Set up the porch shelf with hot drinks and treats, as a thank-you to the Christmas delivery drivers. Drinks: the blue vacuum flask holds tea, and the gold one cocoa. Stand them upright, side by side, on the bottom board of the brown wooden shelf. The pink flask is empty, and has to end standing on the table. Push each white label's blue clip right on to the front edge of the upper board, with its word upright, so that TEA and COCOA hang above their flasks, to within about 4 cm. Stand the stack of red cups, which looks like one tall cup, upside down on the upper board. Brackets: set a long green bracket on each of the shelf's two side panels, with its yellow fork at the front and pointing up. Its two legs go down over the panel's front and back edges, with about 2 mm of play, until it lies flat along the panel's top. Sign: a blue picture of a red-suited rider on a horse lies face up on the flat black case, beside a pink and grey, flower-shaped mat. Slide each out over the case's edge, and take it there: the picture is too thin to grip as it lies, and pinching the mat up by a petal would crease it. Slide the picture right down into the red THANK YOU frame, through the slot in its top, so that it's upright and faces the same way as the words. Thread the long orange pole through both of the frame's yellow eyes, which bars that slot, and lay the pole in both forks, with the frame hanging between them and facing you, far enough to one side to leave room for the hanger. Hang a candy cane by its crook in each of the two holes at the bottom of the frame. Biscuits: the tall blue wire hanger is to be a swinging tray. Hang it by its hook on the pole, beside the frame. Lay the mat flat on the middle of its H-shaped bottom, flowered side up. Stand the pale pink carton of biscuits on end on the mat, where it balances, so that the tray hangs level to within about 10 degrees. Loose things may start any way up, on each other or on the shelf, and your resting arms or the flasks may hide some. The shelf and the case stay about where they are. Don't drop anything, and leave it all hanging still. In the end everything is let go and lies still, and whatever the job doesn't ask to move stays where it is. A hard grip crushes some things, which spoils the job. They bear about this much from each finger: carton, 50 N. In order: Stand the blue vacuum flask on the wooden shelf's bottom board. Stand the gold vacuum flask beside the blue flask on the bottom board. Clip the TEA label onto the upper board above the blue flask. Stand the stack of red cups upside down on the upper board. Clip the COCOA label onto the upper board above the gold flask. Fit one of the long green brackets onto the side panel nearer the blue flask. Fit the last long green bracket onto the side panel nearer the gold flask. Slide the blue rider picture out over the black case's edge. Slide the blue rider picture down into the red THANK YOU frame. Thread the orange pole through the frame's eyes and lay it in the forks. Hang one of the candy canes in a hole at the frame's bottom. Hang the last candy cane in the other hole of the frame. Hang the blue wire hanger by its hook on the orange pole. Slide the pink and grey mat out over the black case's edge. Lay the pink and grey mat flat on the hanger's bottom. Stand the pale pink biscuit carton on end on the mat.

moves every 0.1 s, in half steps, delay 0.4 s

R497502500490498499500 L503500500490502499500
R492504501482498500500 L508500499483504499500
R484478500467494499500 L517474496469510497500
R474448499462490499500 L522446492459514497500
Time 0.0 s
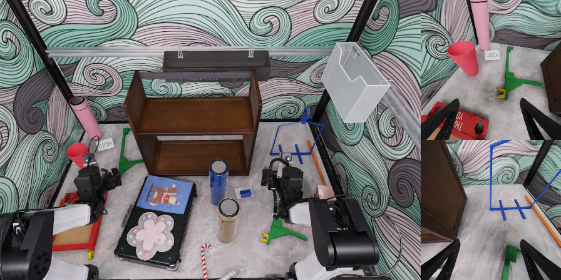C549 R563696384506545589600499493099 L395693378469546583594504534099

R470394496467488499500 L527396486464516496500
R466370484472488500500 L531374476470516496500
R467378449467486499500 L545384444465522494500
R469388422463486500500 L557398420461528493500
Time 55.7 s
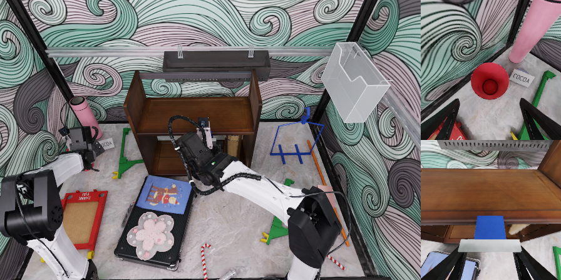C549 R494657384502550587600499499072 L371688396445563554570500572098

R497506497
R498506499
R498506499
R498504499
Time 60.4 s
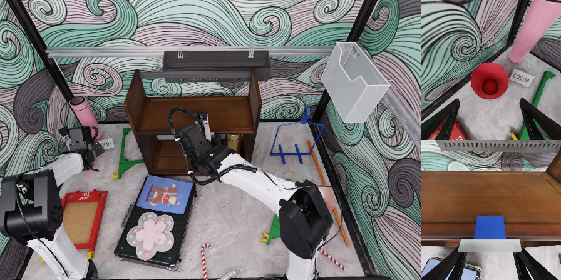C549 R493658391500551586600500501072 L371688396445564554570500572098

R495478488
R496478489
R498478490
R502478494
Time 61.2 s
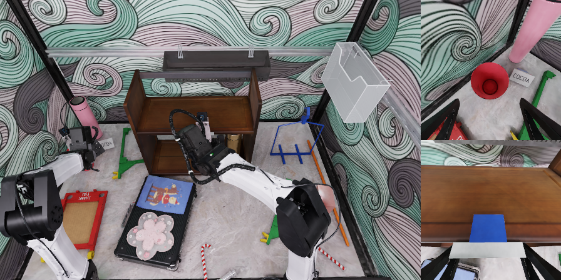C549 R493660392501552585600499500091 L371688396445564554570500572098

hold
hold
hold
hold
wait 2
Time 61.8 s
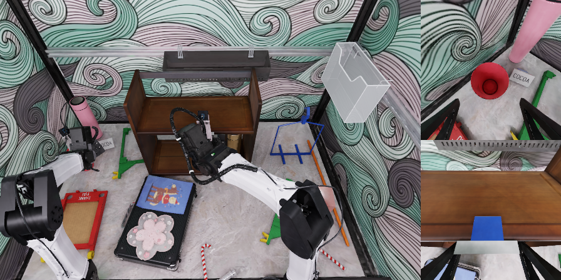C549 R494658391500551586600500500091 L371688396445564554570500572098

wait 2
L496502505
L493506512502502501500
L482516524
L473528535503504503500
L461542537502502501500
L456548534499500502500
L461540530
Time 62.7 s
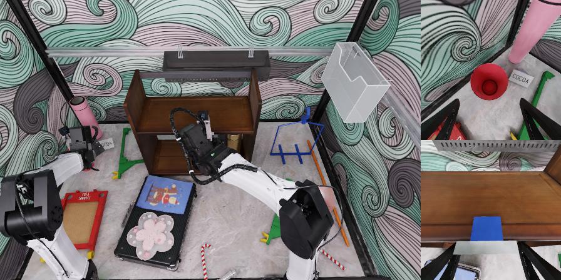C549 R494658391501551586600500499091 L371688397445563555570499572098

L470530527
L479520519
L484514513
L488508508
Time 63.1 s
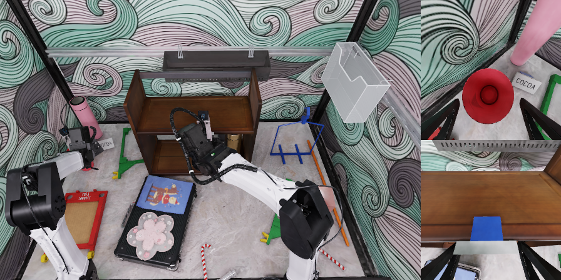C549 R494658391501551586600500499091 L366694401445564554570500572098

L491506505
L491508505
L492508504
L492508504
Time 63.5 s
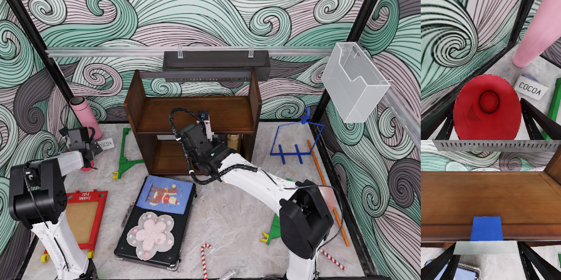C549 R494658391501551586600500499091 L364697404445563554570500571098

L492508501
L494506500498500499460
L497502500500500500460
L502500501500500500460
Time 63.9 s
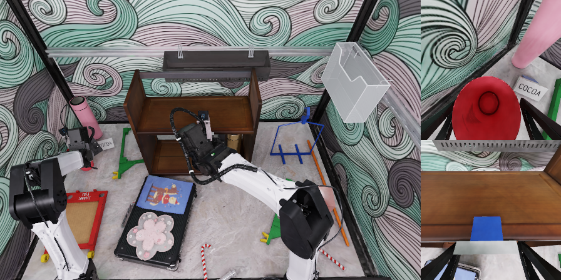C549 R494658391501551586600500499091 L363697404445563555570500571098

L501500498500500500460
L501500498500500500460
L501500498500500500460
hold
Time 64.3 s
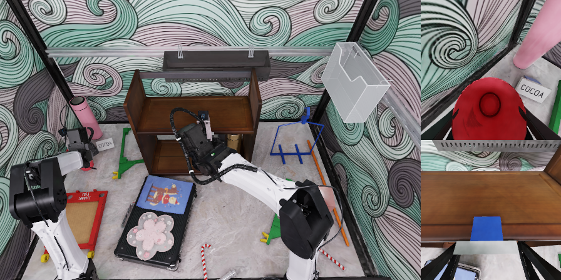C549 R494658391501551586600500499091 L362698405445563555570500571074

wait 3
R502498491498500499500 L503494497498498499490
R504496485498502499500 L504488495497498497490
R507490464496504499500 L506456502516490487490
R512482442494506498500 L509424508535480477490
R492456423495494519500 L517386504562470463490
R474424410495482540500 L524350499584464456490
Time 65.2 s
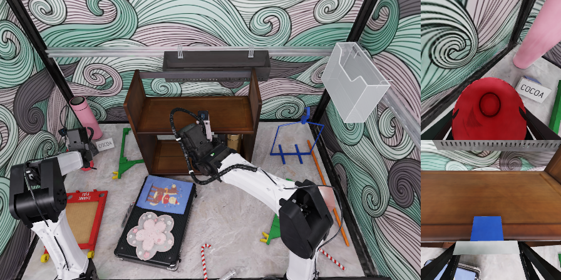C549 R493658391501551586600500500091 L362698405445563554570500571074

R459374416498466571500 L541336479599462450490
R446342421500452594500 L553346461604460444490
R443318437503442605500 L568362447604464438490
R442302451507434610500 L578364445604468438490
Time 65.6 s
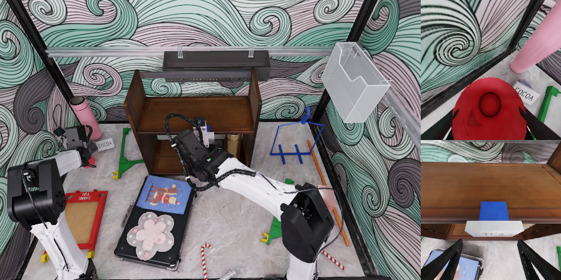C549 R491658384498554584600501501091 L363692405446561558563483576074

R442298467511432608500 L577364439607472438490
R439298467515428604500 L572360436608474439490
R436320477515436588500 L568362432608478439490
R437336488515444575500 L565362429610480438490
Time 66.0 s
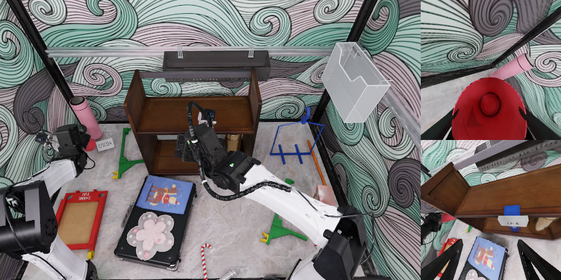C549 R485636373461544581589541520091 L371671398447544573539436566074

R445378503512460552500 L562368429605486437490
R457426514507472532500 L560372428604492436490
R476454503506482518500 L556384430594498438490
R491460495507488511500 L556396430586504441490
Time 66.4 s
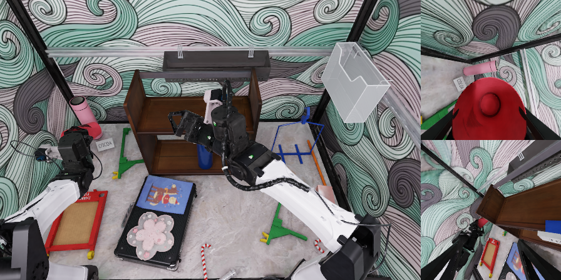C549 R478614373428516568554574539091 L385653389449520584511405529074

R502454488509492511500 L554408436576508447490
R505450488511494509500 L552418442567512452490
R506452490511494509500 L551428449557516457490
R506454490509494508500 L553434453551518462490
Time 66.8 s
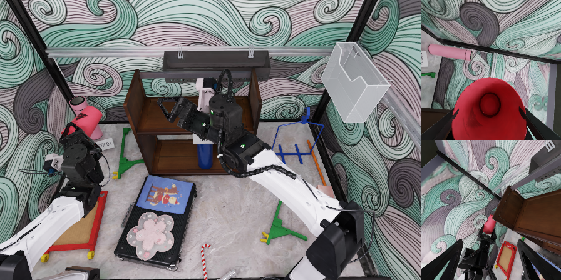C549 R471609376420505560538581544091 L397636380450494586483403483074

R506460490508496506500 L559440458543520471490
R505472491506498505500 L565446463536522476490
R504486493 L570452473528524485490
R504492495 L574458481522524492490
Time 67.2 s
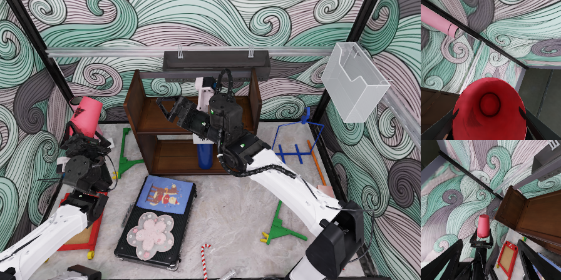C549 R470607376419503558536581545091 L406624373453478585461418458074

R504494495 L580464492514524502490
R505496497 L585466501508522509490
R505496497 L593466508502520520490
R504496498 L601470514497520529490
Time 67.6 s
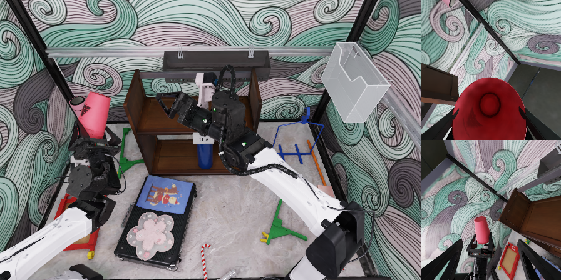C549 R471603375418500557533581548091 L418617369461468586448430451074

L604478522496520533490
R500506503 L607482528493520533490
R500506503 L589486525495516527490
R499506502 L571486518496514520490
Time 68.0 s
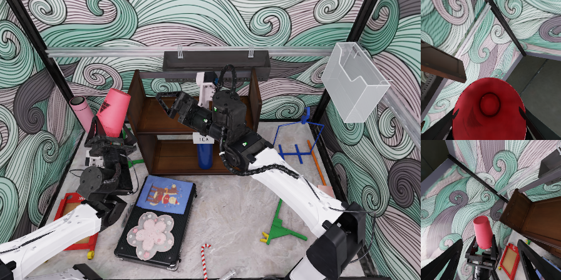C549 R471602375418499557533581549091 L432615370472465590446429456074

R499506502 L542490509498510514490
R499506502 L527490502499508510490
R499506502 L518492500500506506490
R499506502 L517492499500506506490
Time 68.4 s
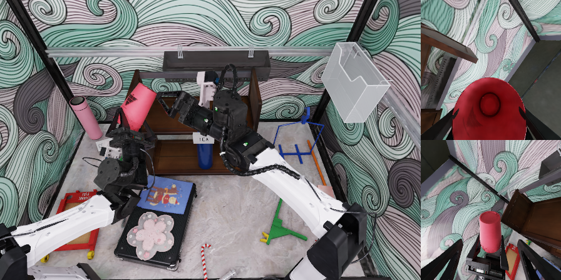C549 R471602375418499557533581549091 L446613374483466592452421462074

R499506502 L517492499502508504490
R499506502 L515490497502508504490
R499506502 L513490497500506503490
R499506502 L510492498
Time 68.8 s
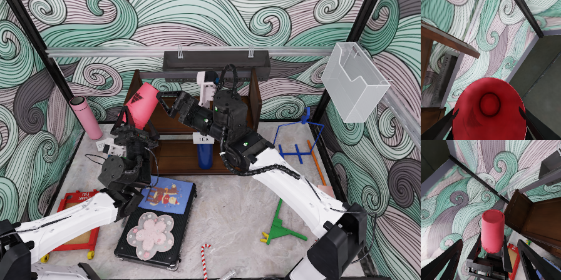C549 R471602375418499557533581549091 L448613375485466593454419463074

R499506502 L504494498
R499506502
R499506502 L497498497
R499506502 L497496497
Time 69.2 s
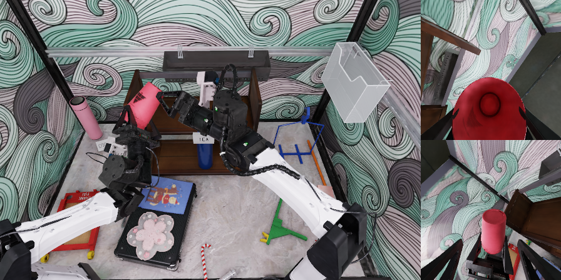C549 R471602375418499557533581549091 L449613375487466593455419464074

R499506502 L495496496
R499506502 L495496496
R499504502 L495496496
L497496497
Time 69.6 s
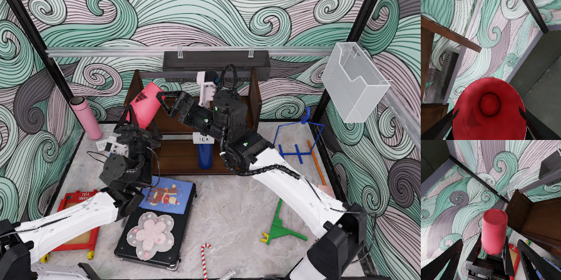C549 R471602375418499557533581549091 L450613375489466593455418465074

hold
hold
hold
R495502506
R490502512
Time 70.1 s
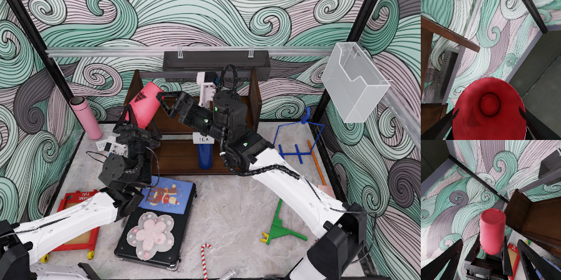C549 R471602375418499557533581549091 L450612375488466593455418464074

R477502528497500500500
R465500541496500502500
R456494546
R454492542
R457490532
R464488524
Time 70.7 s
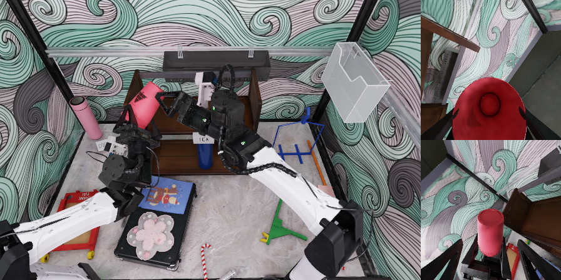C549 R469603377418500557533581548091 L450612375488466593455418464074

R473490514
R479490506
R486492504
R490492502
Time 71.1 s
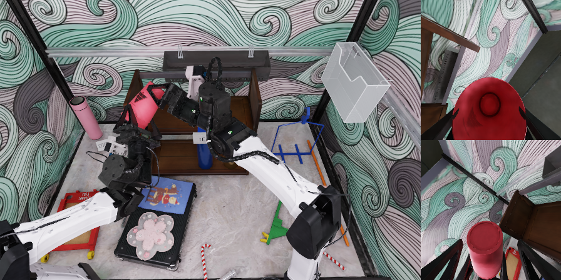C549 R463604384418500557533582547091 L450612375488466593455418464074

R493494502
R493494502
R493494502
R493494502
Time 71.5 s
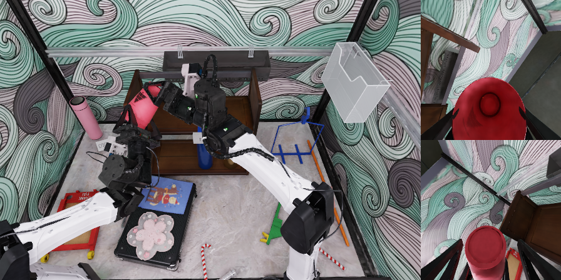C549 R461603386418500557532582547091 L450612375488466593455418464074

R494496500502502501460
R496498499502500501460
R497500500502500501460
R499502502500500500460
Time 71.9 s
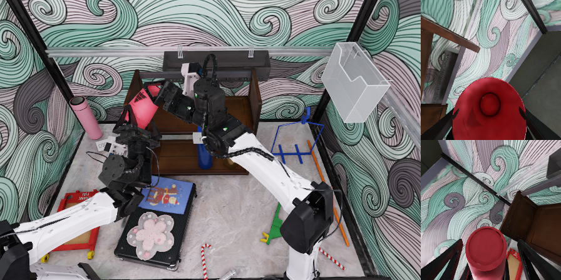C549 R461603386418500557532582547091 L450612375488466593455418464074

R499502502500500500460
R499502502500500500460
hold
hold
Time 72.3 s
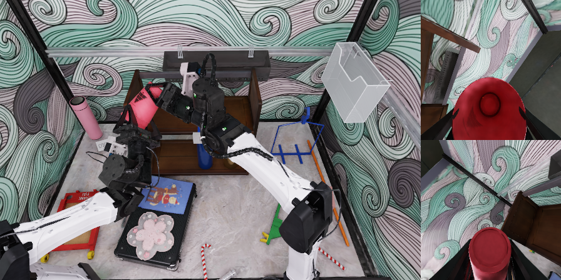C549 R460602386418499557532582547059 L450612375488466593455418465074

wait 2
L498498499501500498523
L498498499501500498523
L500500500501500498521
R501494498 L502506501
R504488495 L503508503
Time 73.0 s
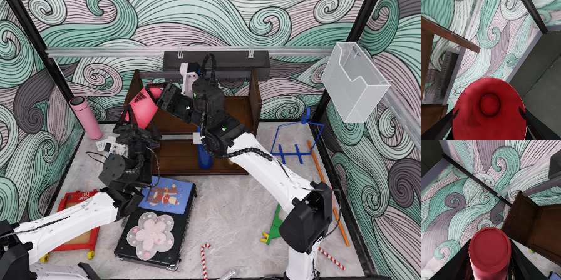C549 R460602386418499557532582547059 L450612375488466593455418465075

R504488495 L503510503
R504488495 L499510492
R504490495 L497512479499496502500
R504490495 L505536460491496511500
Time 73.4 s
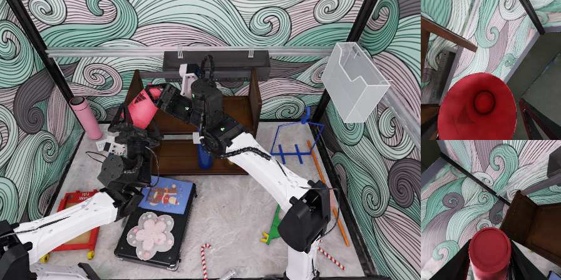C549 R459604386418500557533582546059 L450611375487465593454419463096

R504490495 L514560446485498521500
R511498499509502489490 L516584453474506541500
R519506503516504477490 L514596470466514553500
R538520517536514444490 L479598500464512561500
R556528529555524419490 L454602524464512564500
R569512545569534409490 L425620549460504566500
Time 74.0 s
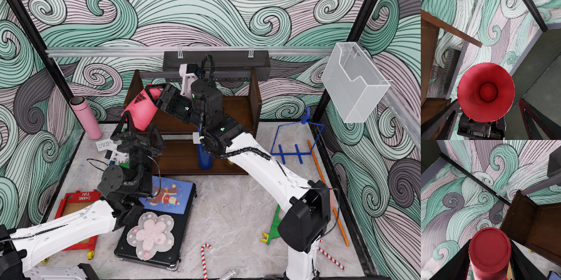C549 R459604386418500557533582547059 L453615368491467594456417467096

R571502555574538408490 L419636560456502568500
R565512557564538415490 L419654565449502570500
R558534559552538423490 L418662564445502571500
R542578564527530437490 L419664565440504575500
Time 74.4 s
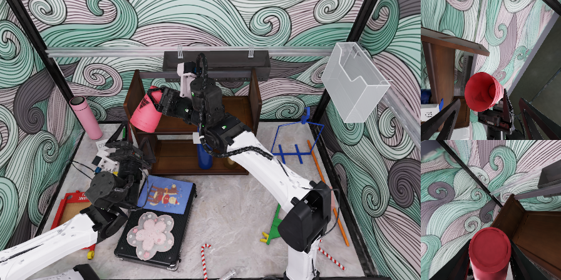C549 R462607388422509562553563557059 L446623367499477597475406478096

R529612568508524447490 L418666567436508577500
R515614578498516462490 L414664569432510581500
R506604586493512474490 L411644569433514582500
R505578578494508485490 L412628570435520584500
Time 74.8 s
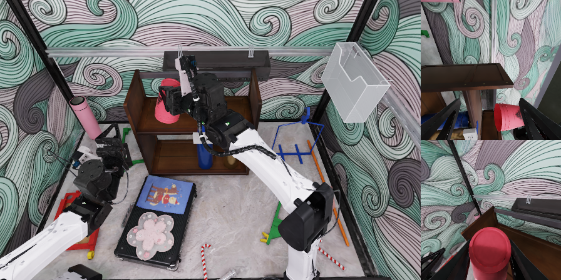C549 R470606395438512577578520559059 L428639377497497600506400497096

R507546563499506492490 L410626570434524585500
R508524538 L408632569431528586500
R505516522 L406636565427532587500
R501516514 L409636562427536587500
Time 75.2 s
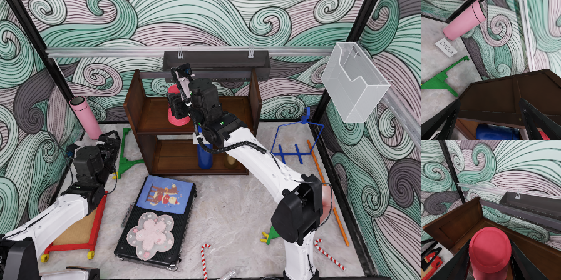C549 R472620405447522582585505553059 L412662389492528596541414529096

R500522513 L407636561425540586500
R500528513 L415624564435536574500
R501534511 L416616565444530563500
R501532511 L433588548460520545500
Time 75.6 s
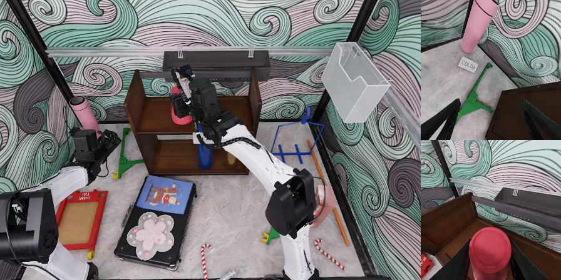C549 R473624410449523583586503552059 L398679403485552584573449545096

R502528510 L446566533473510529500
R502524510 L464544509480504517500
R502522510 L471530497487500510500
R502520510 L476528488489498507500
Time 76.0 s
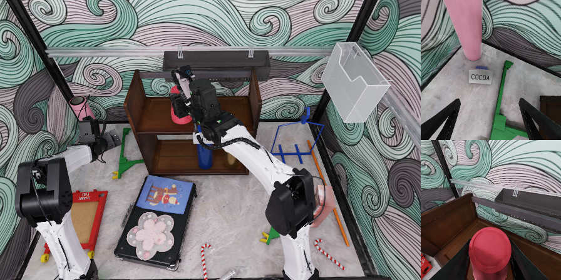C549 R473624410449522583586503552059 L387695418479567571591488538096

R504520508 L478530486491496505500
R504520508497500497522 L478530486491494505500
R502516507497500497522 L479530488489494504500
R499510504498500499520 L482530487490494502500
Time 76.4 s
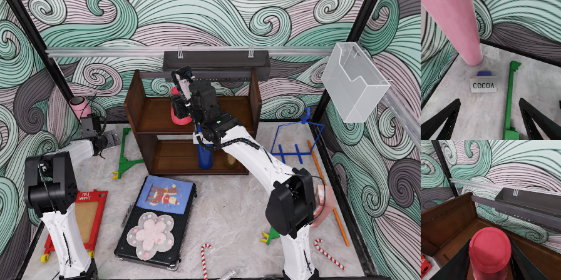C549 R473625411449522583586502552059 L384698422477569569594497534096

R496510502 L488524490493496502500
R496510502 L495510496
R497510500
R497508500
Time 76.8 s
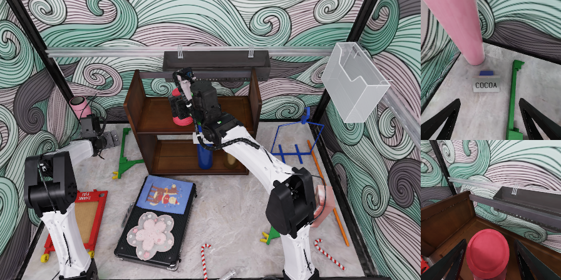C549 R474626412450522584586502551079 L382700421475570567594499535096

R498504499
hold
hold
L500504506
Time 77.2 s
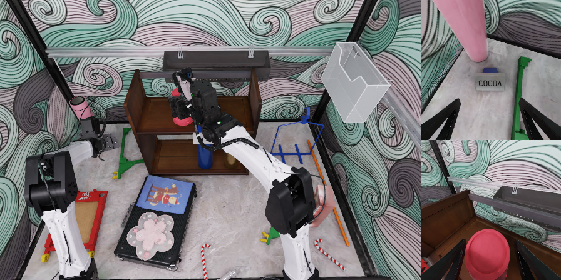C549 R473627412450523584586502551079 L381702421474571565593501537096

L498508512
L492524525
L486534538
L481538547
L477538549
L478528544
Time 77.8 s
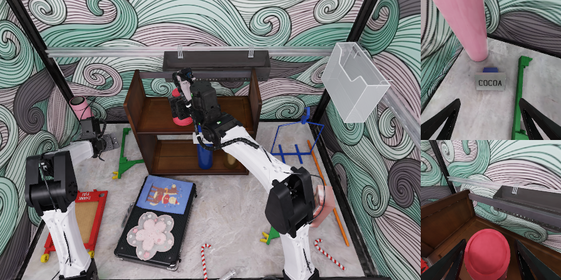C549 R473627412450523584586502551079 L381703421474572564593501537096

L482520540
L490508531
L494500523504502498500
L496494517
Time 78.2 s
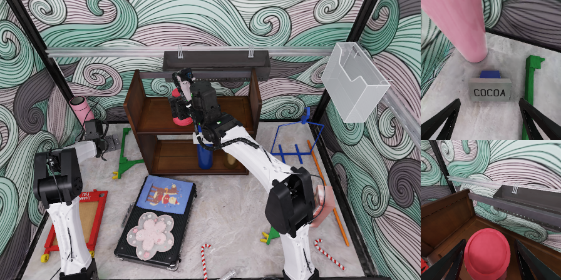C549 R473628412450523584586502551079 L379711426473573563593502537096

L497492513
L499496507
L499500504
L499500504
